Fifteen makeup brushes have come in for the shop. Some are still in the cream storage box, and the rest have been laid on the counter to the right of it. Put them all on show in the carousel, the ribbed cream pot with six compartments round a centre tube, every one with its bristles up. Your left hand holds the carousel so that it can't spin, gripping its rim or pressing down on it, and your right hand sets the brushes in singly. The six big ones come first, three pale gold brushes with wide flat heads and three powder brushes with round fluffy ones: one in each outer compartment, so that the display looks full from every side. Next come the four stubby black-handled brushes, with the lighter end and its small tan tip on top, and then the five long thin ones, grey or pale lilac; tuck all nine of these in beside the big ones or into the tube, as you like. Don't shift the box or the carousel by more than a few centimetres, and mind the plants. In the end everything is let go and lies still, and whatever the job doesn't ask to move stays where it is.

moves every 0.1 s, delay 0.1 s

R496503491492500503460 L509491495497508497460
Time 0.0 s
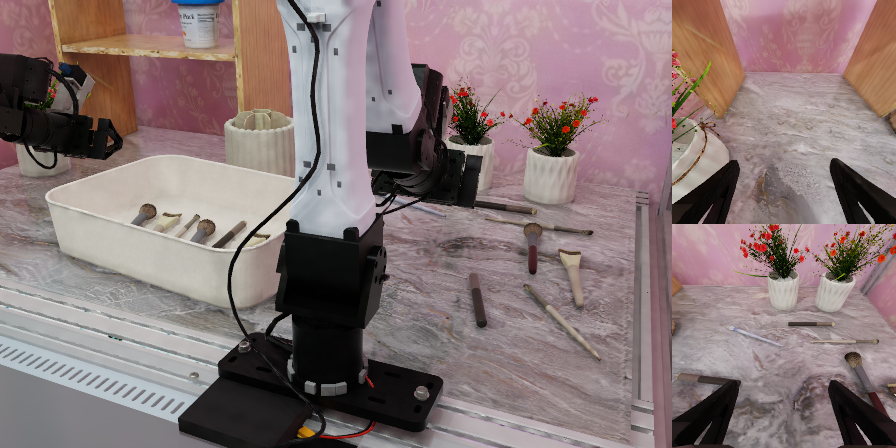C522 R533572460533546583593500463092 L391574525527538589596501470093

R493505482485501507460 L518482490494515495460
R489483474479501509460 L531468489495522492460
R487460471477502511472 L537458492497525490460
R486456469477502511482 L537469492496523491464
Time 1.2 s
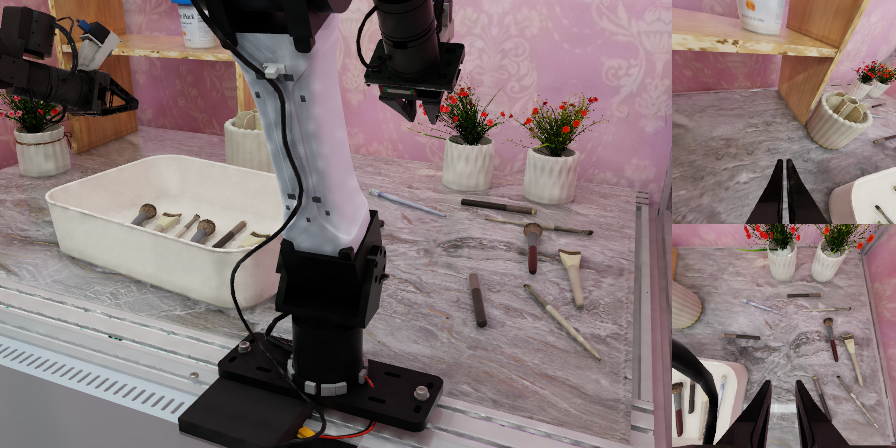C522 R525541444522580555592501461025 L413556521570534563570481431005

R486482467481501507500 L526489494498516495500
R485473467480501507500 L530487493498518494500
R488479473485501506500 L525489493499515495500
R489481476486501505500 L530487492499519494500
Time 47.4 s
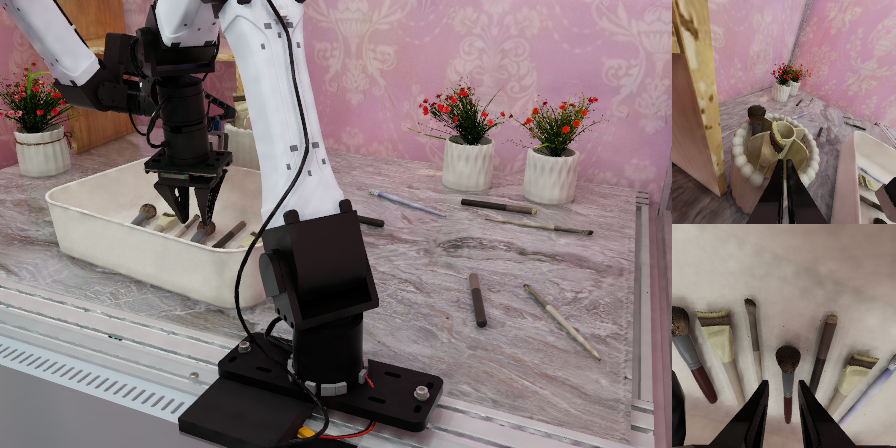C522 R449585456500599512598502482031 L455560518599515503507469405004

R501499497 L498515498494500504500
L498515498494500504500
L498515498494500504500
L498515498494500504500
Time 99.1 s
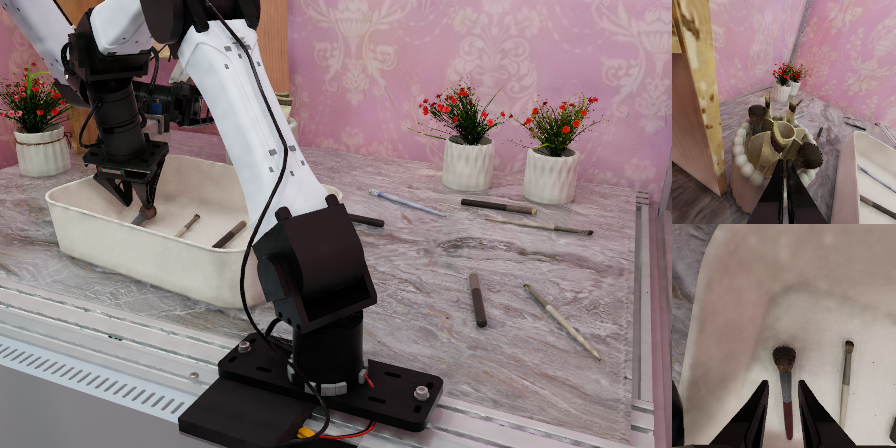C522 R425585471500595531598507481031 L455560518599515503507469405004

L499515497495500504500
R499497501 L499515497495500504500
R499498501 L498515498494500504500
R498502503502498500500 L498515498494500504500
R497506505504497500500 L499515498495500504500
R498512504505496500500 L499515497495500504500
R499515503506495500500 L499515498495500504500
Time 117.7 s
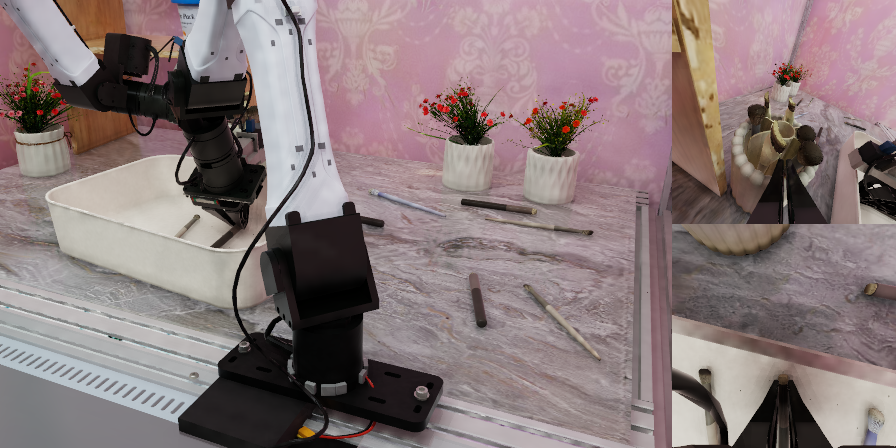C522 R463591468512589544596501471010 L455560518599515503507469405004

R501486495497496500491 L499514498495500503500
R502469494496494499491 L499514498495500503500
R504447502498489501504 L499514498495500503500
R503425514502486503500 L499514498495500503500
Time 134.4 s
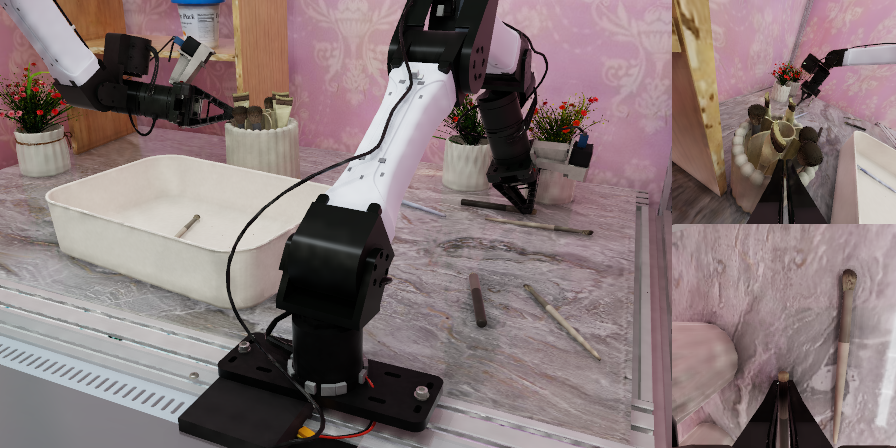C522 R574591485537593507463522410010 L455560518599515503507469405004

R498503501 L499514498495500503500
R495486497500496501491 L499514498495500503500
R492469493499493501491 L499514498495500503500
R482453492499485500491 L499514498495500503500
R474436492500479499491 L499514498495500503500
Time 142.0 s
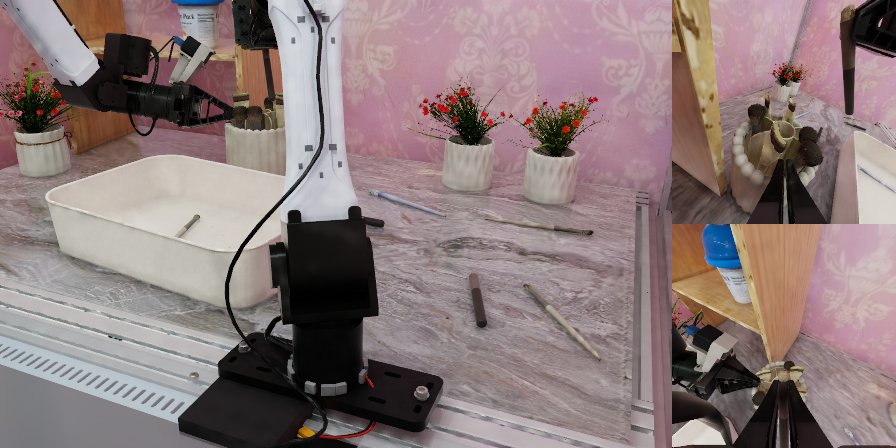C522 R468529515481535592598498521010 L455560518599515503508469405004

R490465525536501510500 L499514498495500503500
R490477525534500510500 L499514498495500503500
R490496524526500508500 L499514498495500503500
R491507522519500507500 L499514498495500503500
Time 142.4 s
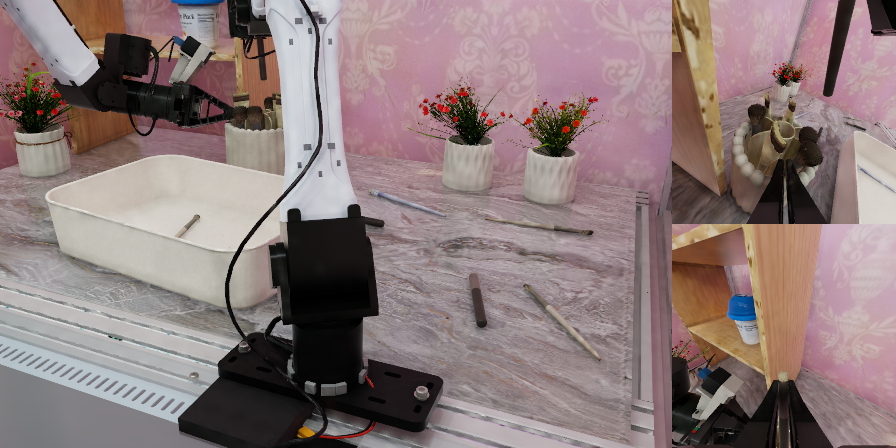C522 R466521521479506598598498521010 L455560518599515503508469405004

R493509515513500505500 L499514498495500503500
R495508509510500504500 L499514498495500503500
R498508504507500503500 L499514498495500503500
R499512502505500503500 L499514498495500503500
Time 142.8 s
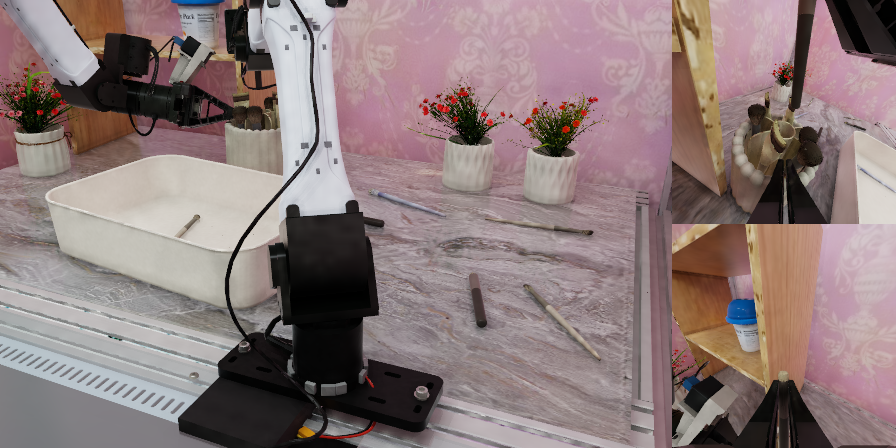C522 R464523525479494598598499521010 L455560518599515503508469405004

R499522501502500502500 L499514498495500503500
R499529501 L499514498495500503500
R500533501 L499514498495500503500
R500532501 L499514498495500503500
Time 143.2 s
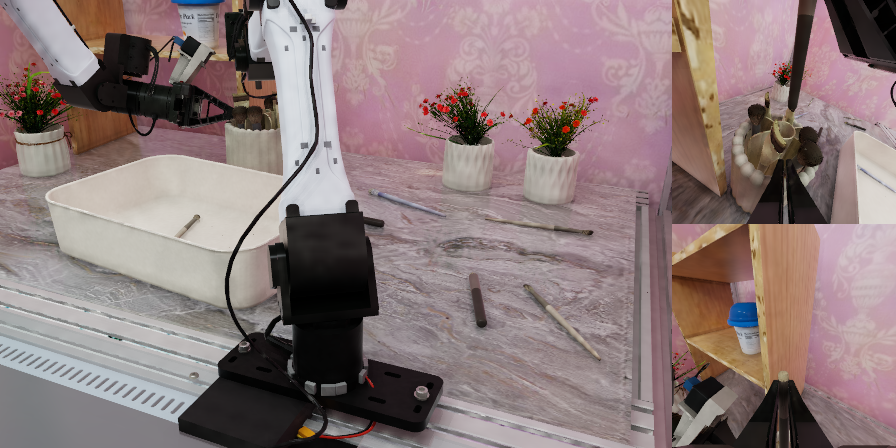C522 R464526525479492597598499521010 L455560518599515503508469405004

R500530501 L499514498495500503500
R500529500 L499514498495500503500
R500533499501500502500 L499514498495500503500
R500538498 L499514498495500503500
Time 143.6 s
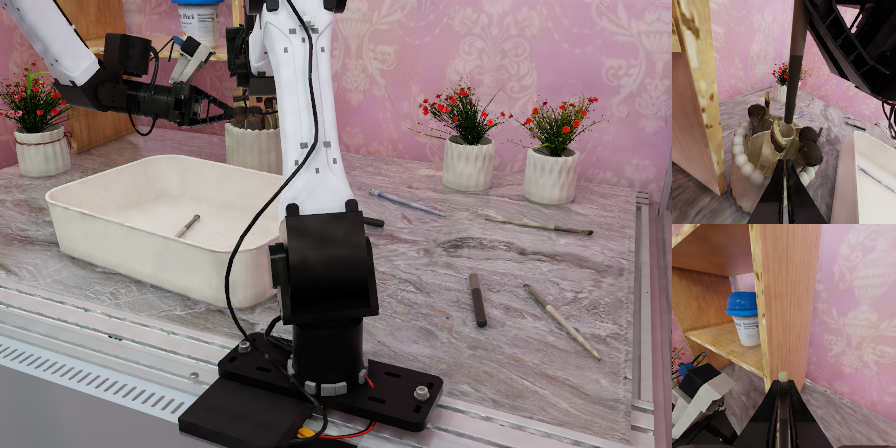C522 R464531524479491597598499521010 L455560518599515503508469405004

R500546498497500501500 L499514498495500503500
R500549498494500500500 L499514498495500503500
R500539499494500501500 L499514498495500503500
R500534499489500500500 L499514498495500503500
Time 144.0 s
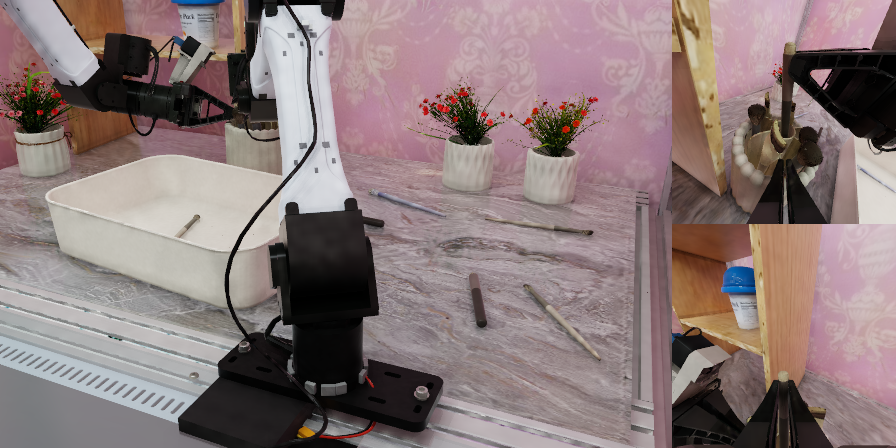C522 R464541523479496598598499521010 L455560518599515503508469405004

R500533498484500498500 L499514498495500503500
R500534497478500497500 L499514498495500503500
R501531496475501496500 L499514498495500503500
R502529496473501496500 L499514498495500503500
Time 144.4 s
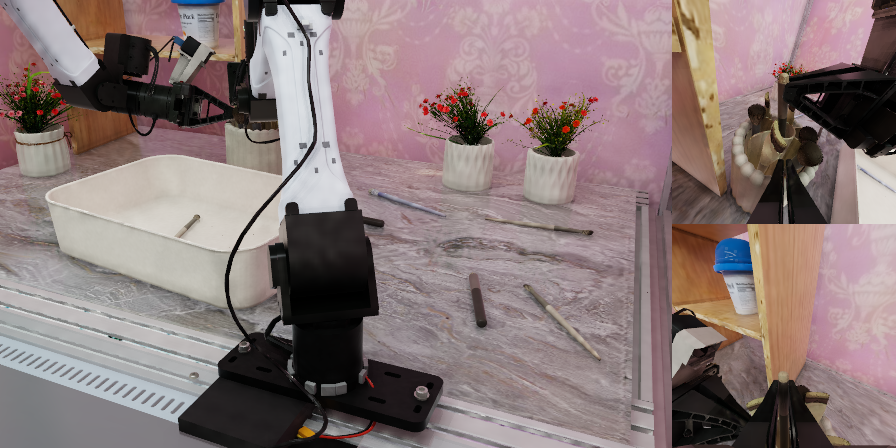C522 R464546523478506597598499522011 L455560518599515503508469405004

R503528495473501496500 L499514498495500503500
R503529494472501496500 L499514498495500503500
R504532492471501495500 L499514498495500503500
R504535491471501495500 L499514498495500503500
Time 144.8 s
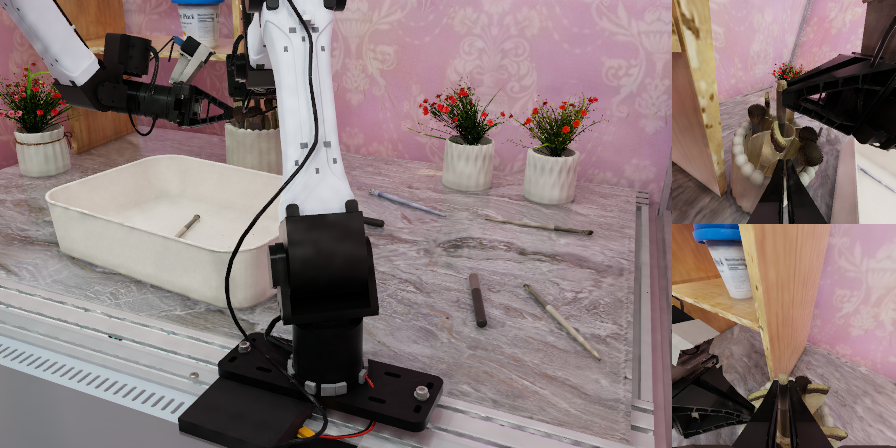C522 R464547523479525594598499522010 L455560518599515503508469405004

R505537489470501495500 L499514498495500503500
R504535490473501496500 L499514498495500503500
R504533492476501496500 L499514498495500503500
R504532493482501498500 L499514498495500503500
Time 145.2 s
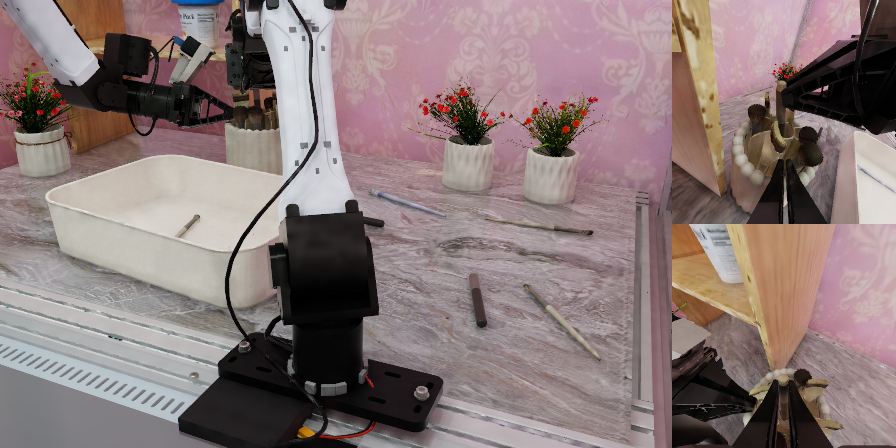C522 R464547522481543588598499522010 L455560518599515503508469405004

R503532494486501499500 L499514498495500503500
R503532496489501499500 L499514498495500503500
R502529498491501500500 L499514498495500503500
R502525500493501500500 L499514498495500503500
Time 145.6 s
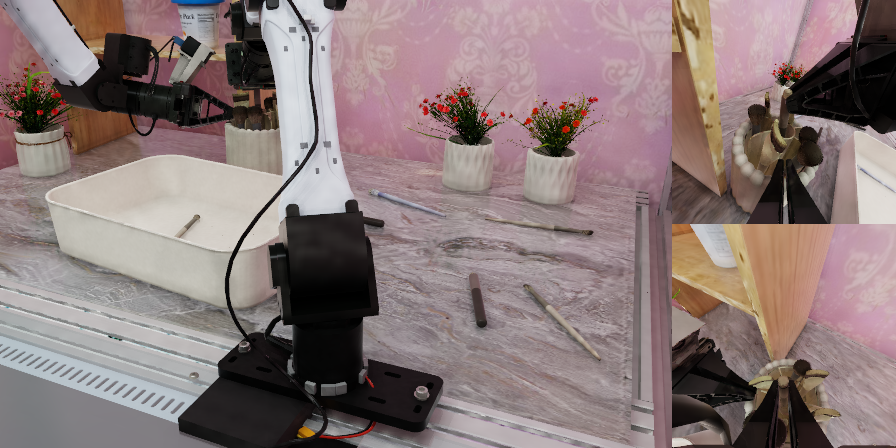C522 R464549521482550584598499522010 L455560518599515503508469405004

R501523501494501500500 L499514498495500503500
R501519501496501501500 L499514498495500503500
R501510501 L499514498495500503500
R501504500 L499514498495500503500
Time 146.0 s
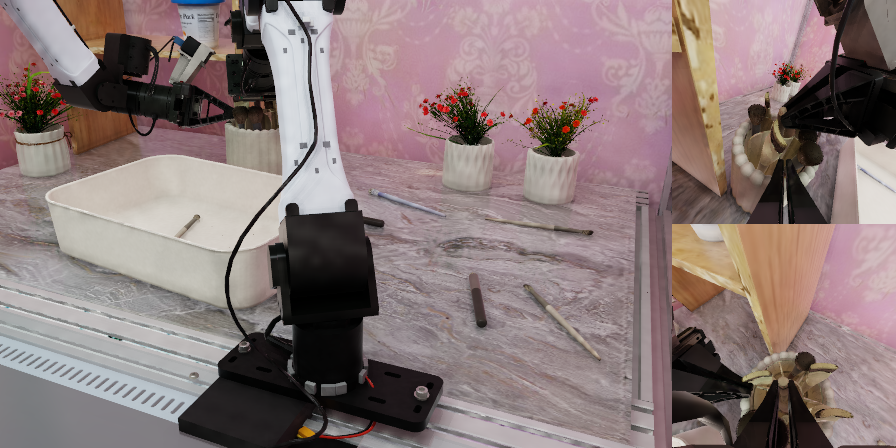C522 R464555520482555581598500521010 L455560518599515503508469405004

L499514498495500503500
L499514498495500503500
L499514498495500503500
L499514498495500503500
L499514498495500503500
R499499500501500500514 L499514498495500503500
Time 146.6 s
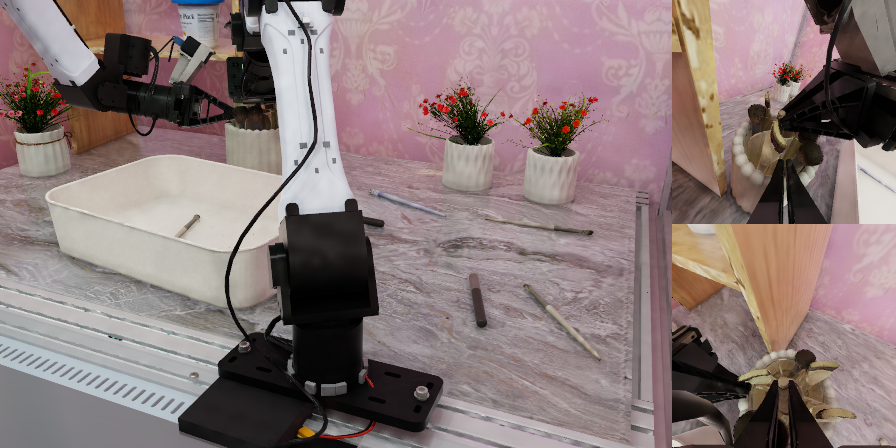C522 R464555520483555581598501520010 L455560518599515503508469405004

R499499500501500500509 L499514498495500503500
R500498501 L499514498495500503500
R500497501 L499514498495500503500
R500497501 L499514498495500503500
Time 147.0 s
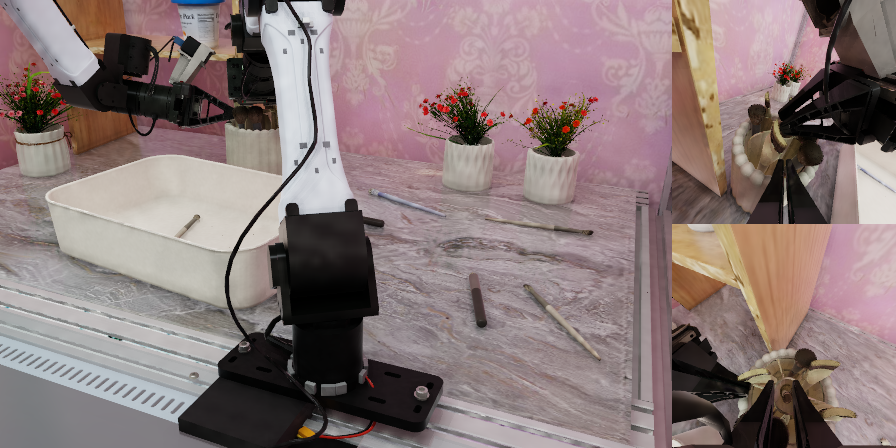C522 R464555520483555581598501520020 L455560518599515503508469405004

R500498501 L499514498495500503500
L499514498495500503500
R502487494498499498500 L499514498495500503500
R503475487495497496500 L499514498495500503500
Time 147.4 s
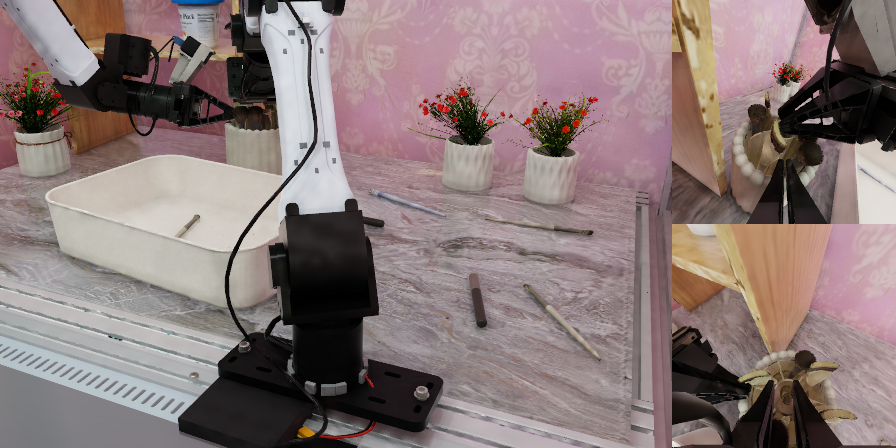C522 R464555521483555582598501520020 L455560518599515503508469405004

R507471479492494491500 L499514498495500503500
R511466472492490487500 L499514498495500503500
R516474467490487483500 L499514498495500503500
R521488465488485482500 L499514498495500503500
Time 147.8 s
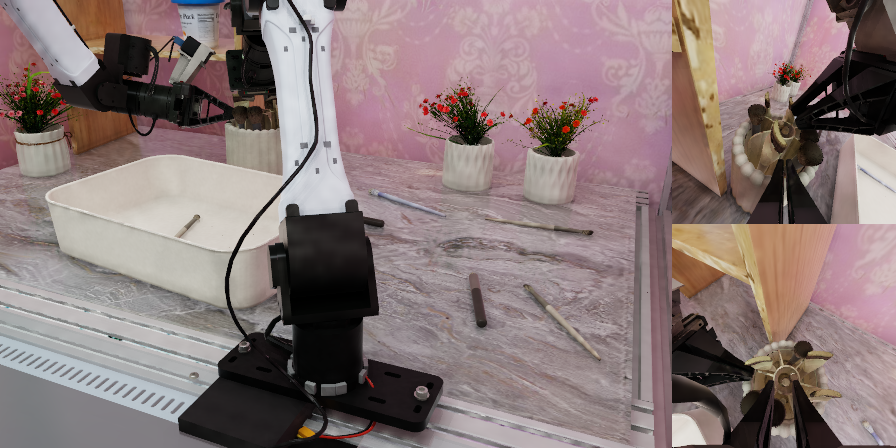C522 R466551515483564575596494526020 L455560518599515503508469405004

R523503464485484481500 L499514498495500503500
R523512463483482481500 L499514498495500503500
R522515463483481482500 L499514498495500503500
R521513464483480483500 L499514498495500503500
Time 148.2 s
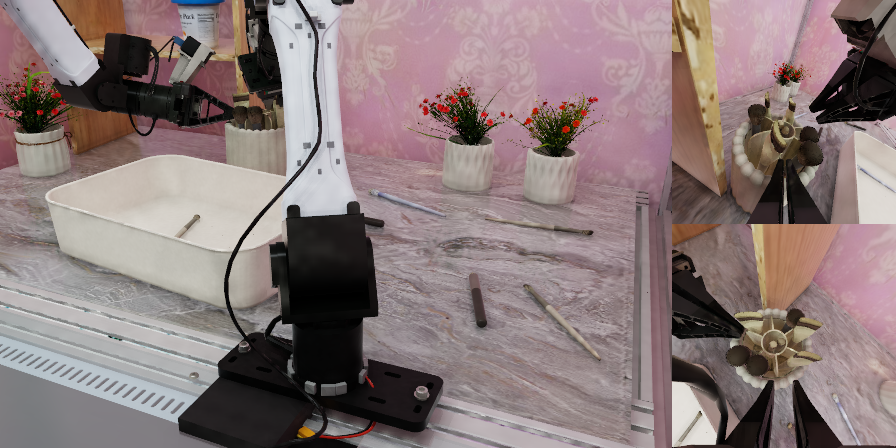C522 R473555507486576564591484539020 L455560518599515503508469405004

R520513465483479485506 L499514498495500503500
R520515466483478487506 L499514498495500503500
R520520466482477489500 L499514498495500503500
R520527466480476490500 L499514498495500503500
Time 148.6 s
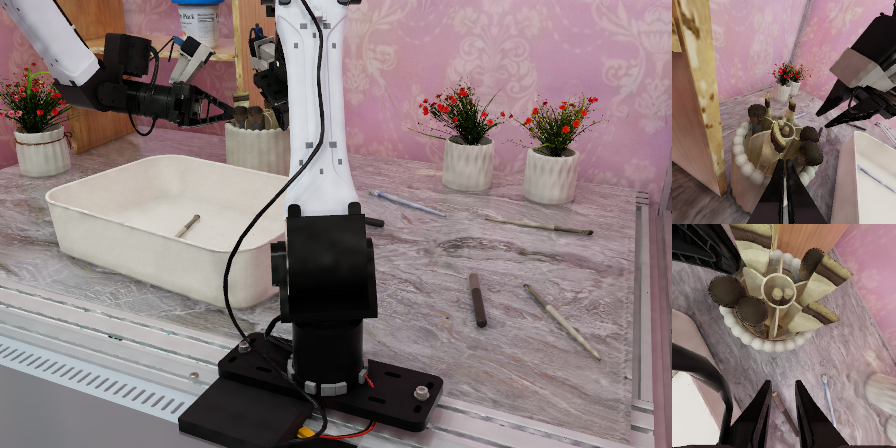C522 R482562498489587547579479558025 L455560518599515503508469405004

R518532467479476492500 L499514498495500503500
R517537467477475493500 L499514498495500503500
R514537468478476495500 L499514498495500503500
R512533471480478497500 L499514498495500503500
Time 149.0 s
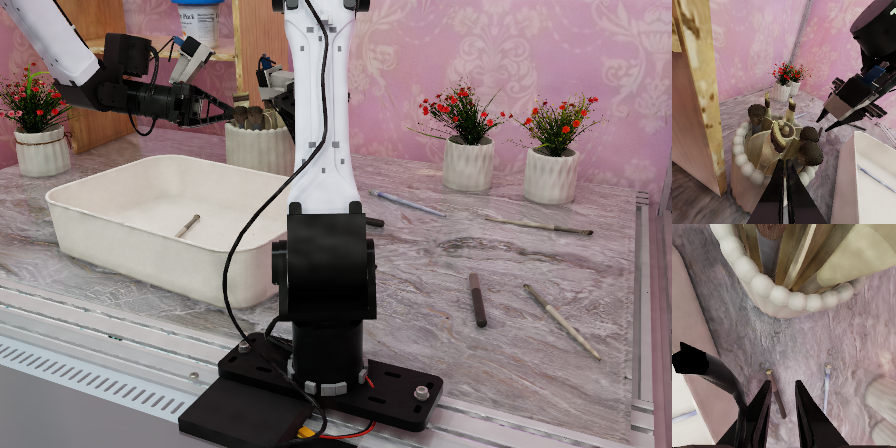C522 R489572491489595528564485576025 L455560518599515503508469405004

R508525474483481499500 L499514498495500503500
R505520479487485501500 L499514498495500503500
R503516483490489502500 L499514498495500503500
R502514486491491502500 L499514498495500503500
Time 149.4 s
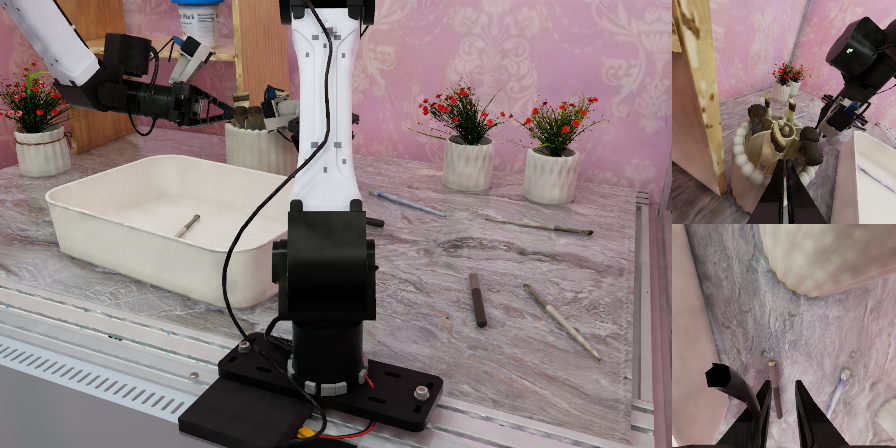C522 R492579488488598517553491585025 L455560518599515503508469405004

R501514486491493502500 L499514498495500503500
R500514486491494502500 L499514498495500503500
R500511488492495502500 L499514498495500503500
R500509487493496502500 L499514498495500503500
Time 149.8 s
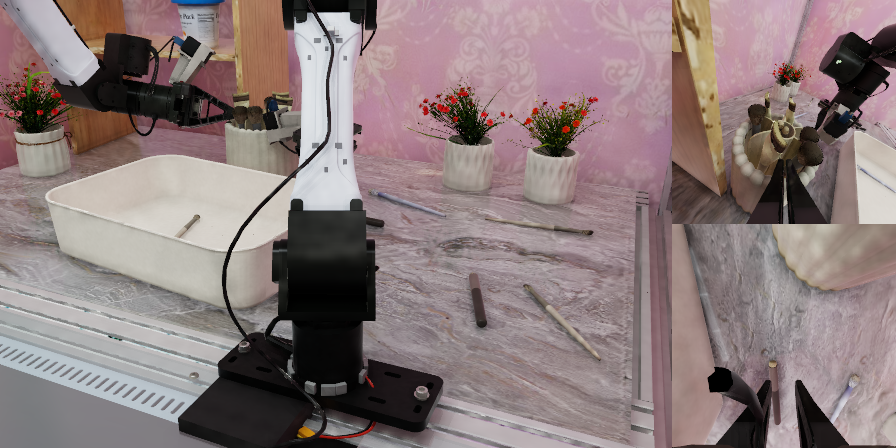C522 R493583487488598514549494587025 L455560518599515503508469405004

R500510487493497503500 L499514498495500503500
R499509487493498503500 L499514498495500503500
R499508487493498503500 L499514498495500503500
R498508487493498502500 L499514498495500503500
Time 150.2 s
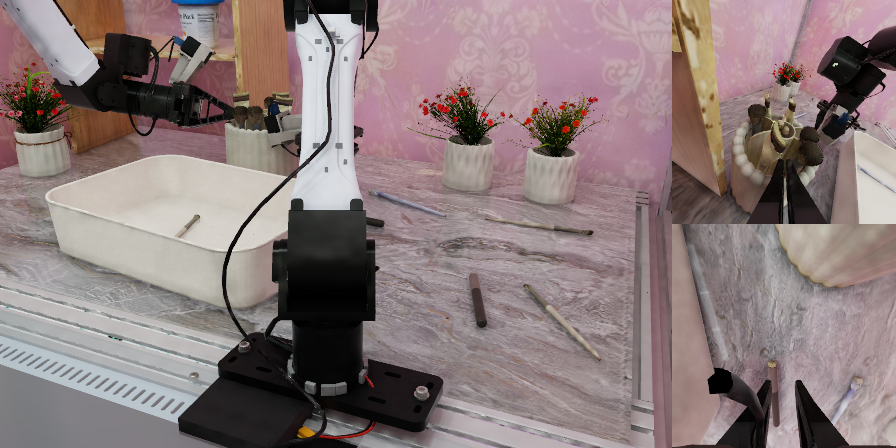C522 R493583487488598513549494587025 L455560518599515503508469405004

R498507487493498502500 L499514498495500503500
R498507487493498502500 L499514498495500503500
R497507487493498502500 L499514498495500503500
R498506488494498502500 L499514498495500503500
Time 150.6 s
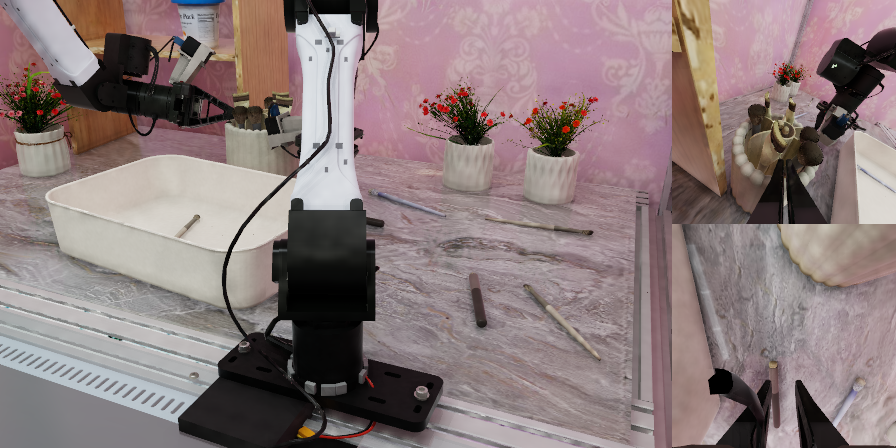C522 R493585486487599511548496588025 L455560518599515503508469405004

R498503491496499502500 L499514498495500503500
R499500495 L499514498495500503500
R500500497 L499514498495500503500
L499514498495500503500
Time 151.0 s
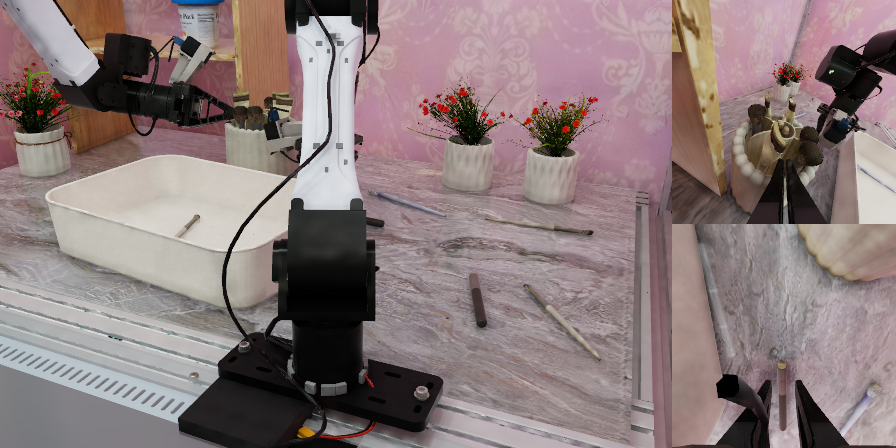C522 R493585484485599507547500588025 L455560518599515503508469405004

L499514498495500503500
L499514498495500503500
L499514498495500503500
R500504501 L499514498495500503500
R500509502501499500500 L499514498495500503500
R500514502 L499514498495500503500
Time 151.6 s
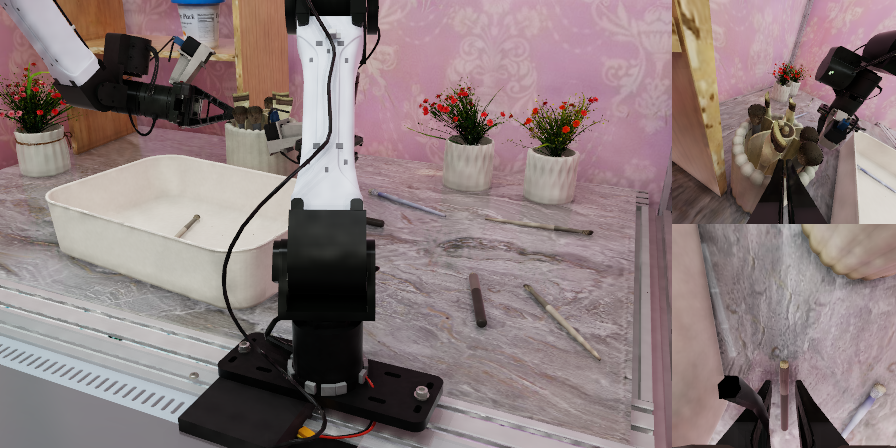C522 R493586483485599507547501588025 L455560518599515503508469405004

R500518503 L499514498495500503500
R500518504 L499514498495500503500
R500515505501500499500 L499514498495500503500
R500510506 L499514498495500503500
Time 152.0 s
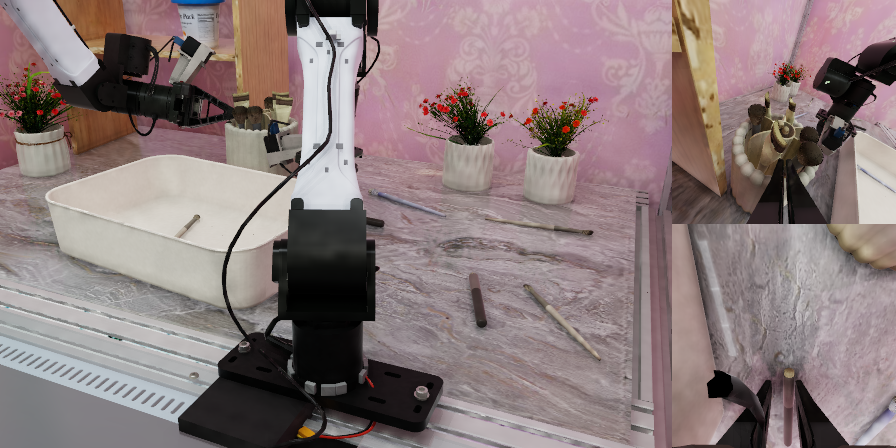C522 R493591482485599505546502589025 L455560518599515503508469405004

R500507506 L499514498495500503500
R500504506 L499514498495500503500
R500504506 L499514498495500503500
R500504505 L499514498495500503500
R500504506 L499514498495500503500
R500504505 L499514498495500503500
R500504505 L499514498495500503500
R500504505502500499481 L499514498495500503500
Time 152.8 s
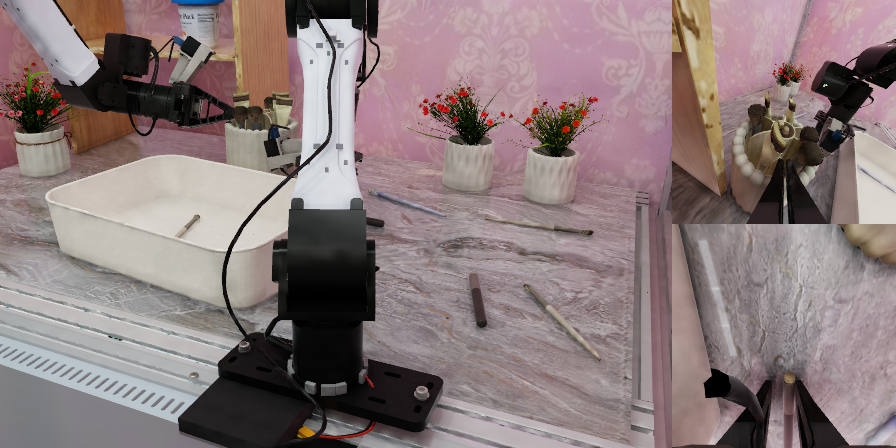C522 R493592482485599505546502589025 L455560518599515503508469405004

R500504504502500499481 L499514498495500503500
R500504501500500500492 L499514498495500503500
R501504499 L499514498495500503500
R501504499 L499514498495500503500
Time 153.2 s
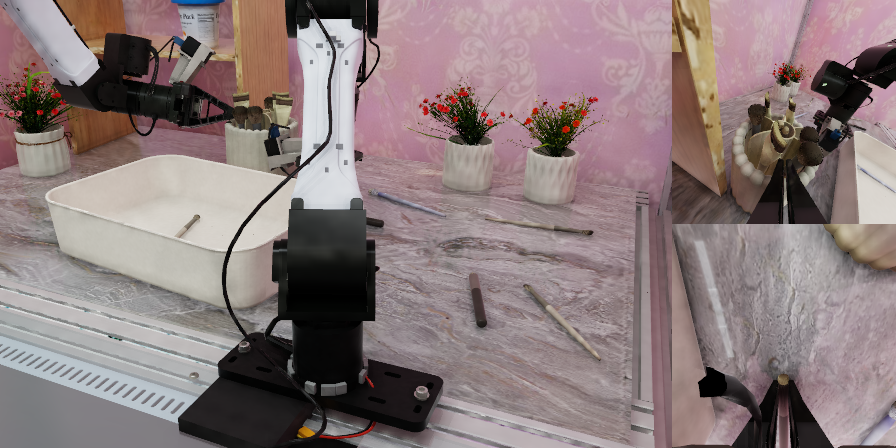C522 R493592483485599507546500589011 L455560518599515503508469405004

R500504499 L499514498495500503500
R500487499500503500490 L499514498495500503500
R500471498501506500490 L499514498495500503500
R498454502505513500490 L499514498495500503500
R496437506510519500490 L499514498495500503500
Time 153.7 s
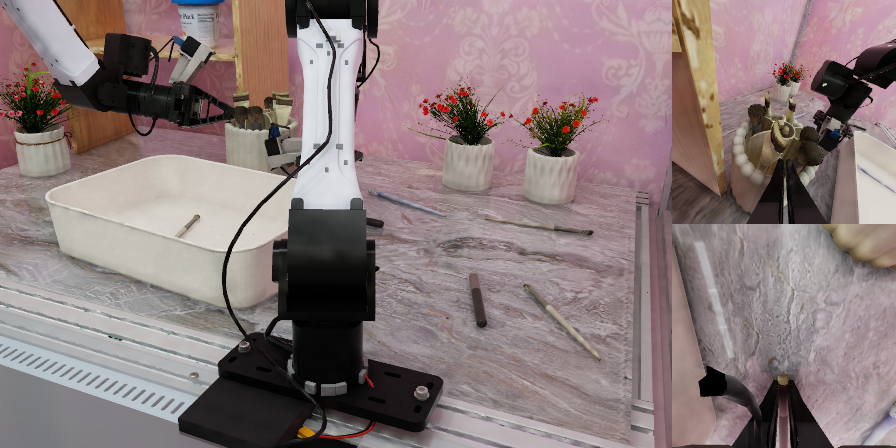C522 R493591483485599507550501587011 L455560518599515503508469405004

R494423511514524501490 L499514498495500503500
R491418513517526502490 L499514498495500503500
R488423513516526504490 L499514498495500503500
R487428513516526506490 L499514498495500503500
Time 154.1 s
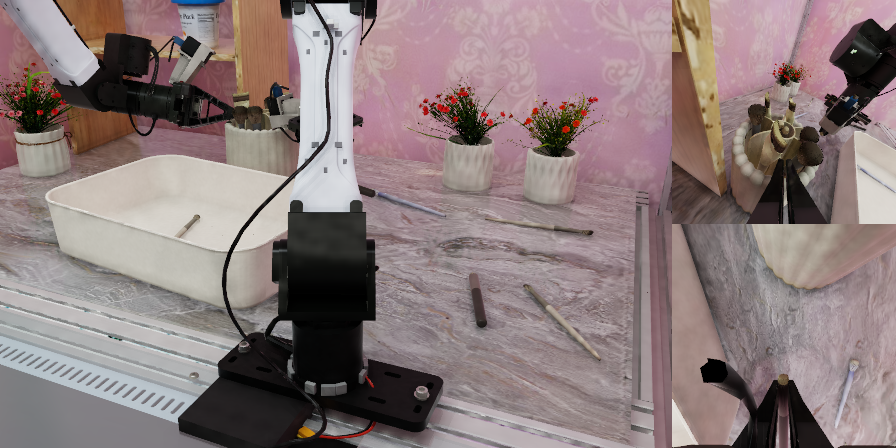C522 R491573486488597522567492574011 L455560518599515503508469405004

R487430515516526507490 L499514498495500503500
R486425519519527509490 L499514498495500503500
R484421524521526510490 L499514498495500503500
R483419525522526512490 L499514498495500503500
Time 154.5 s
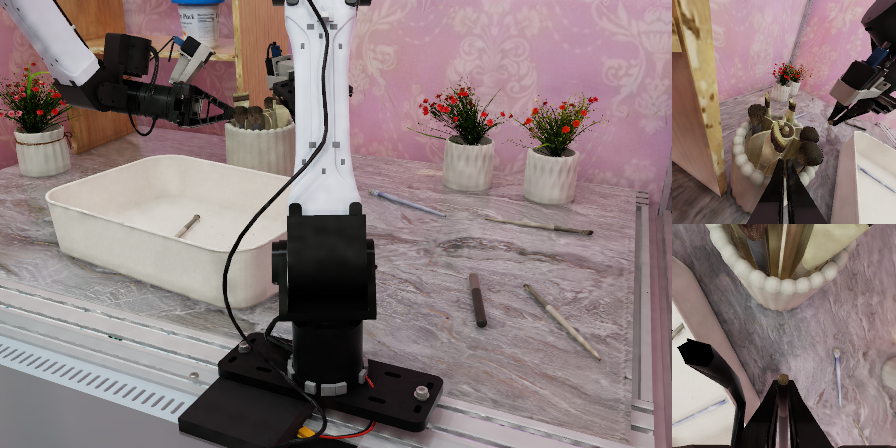C522 R486561490489593535583490555011 L455560518599515503508469405004

R481420527522525514490 L499514498495500503500
R479422528522524515490 L499514498495500503500
R477426528522522516490 L499514498495500503500
R476429529522520516490 L499514498495500503500
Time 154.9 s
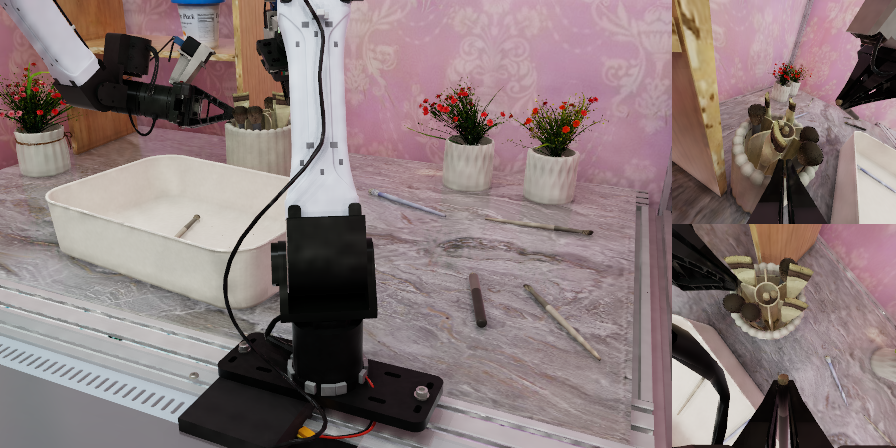C522 R479547498487585551593493535011 L455560518599515503508469405004

R482441522518515513490 L499514498495500503500
R489450517515511510490 L499514498495500503500
R494460512512508507490 L499514498495500503500
R498467508509506504490 L499514498495500503500
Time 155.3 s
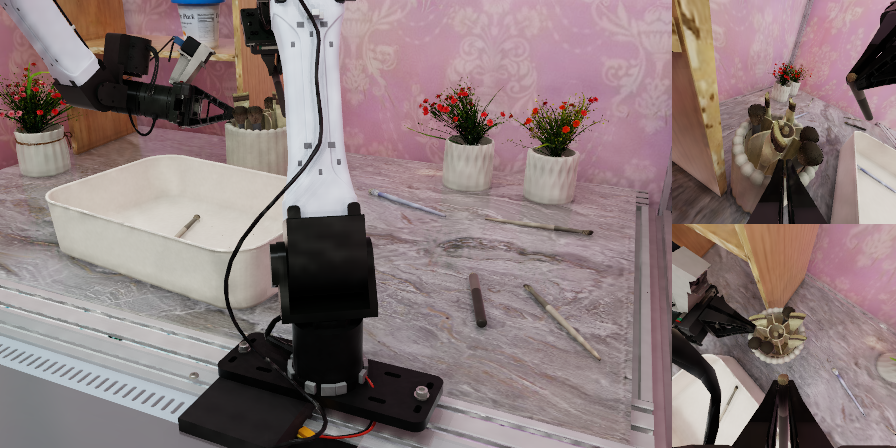C522 R474540502485579560597500525011 L455560518599515503508469405004

R498469506509504503490 L499514498495500503500
R498470506509503502490 L499514498495500503500
R498472505508502502490 L499514498495500503500
R499473504508502501490 L499514498495500503500
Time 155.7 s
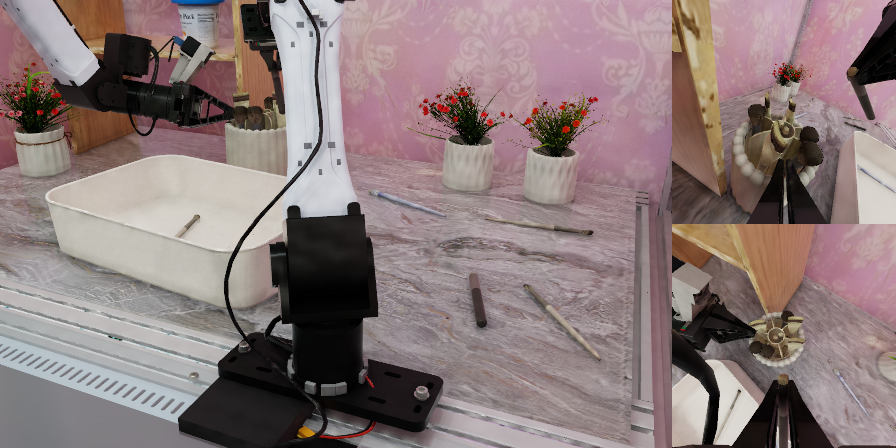C522 R474539503485578561597501523011 L455560518599515503508469405004

R498473504508502501490 L499514498495500503500
R499474504507502501490 L499514498495500503500
R499476503506501501490 L499514498495500503500
R501481501505501501490 L499514498495500503500
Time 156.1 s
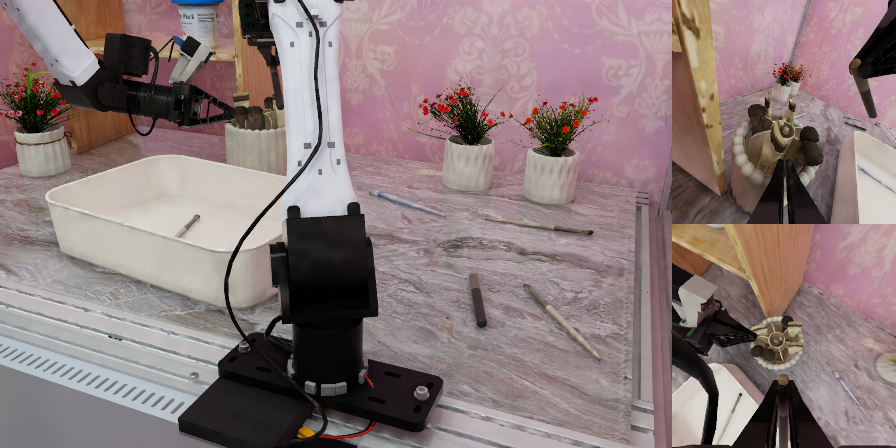C522 R473535504486575564598500521011 L455560518599515503508469405004

R501489498 L499514498495500503500
R501495498 L499514498495500503500
R501501498 L499514498495500503500
R500506499 L499514498495500503500
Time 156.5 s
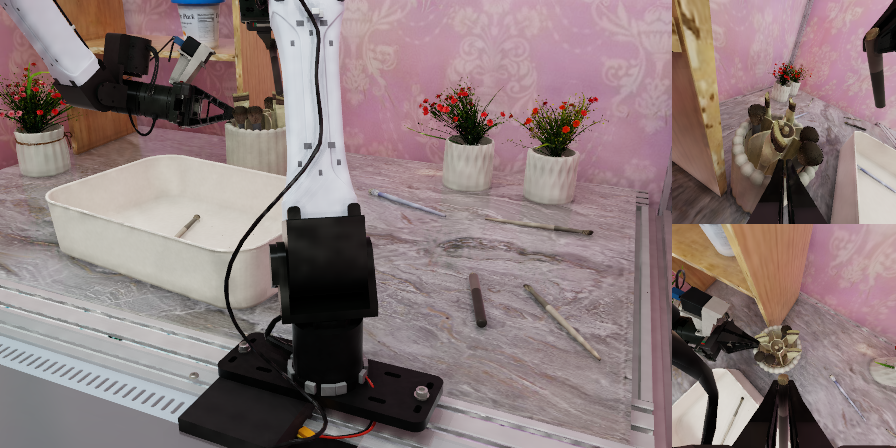C522 R473530504486573567598500521011 L455560518599515503508469405004

R500508499 L499514498495500503500
R501507499 L499514498495500503500
R500507499 L499514498495500503500
R500505499 L499514498495500503500
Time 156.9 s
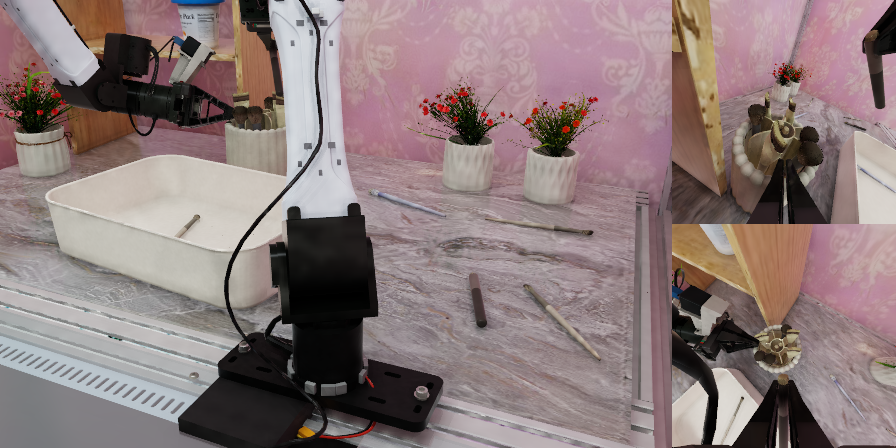C522 R473531504486573567598500521011 L455560518599515503508469405004

R500504500 L499514498495500503500
R500503500 L499514498495500503500
L499514498495500503500
L499514498495500503500
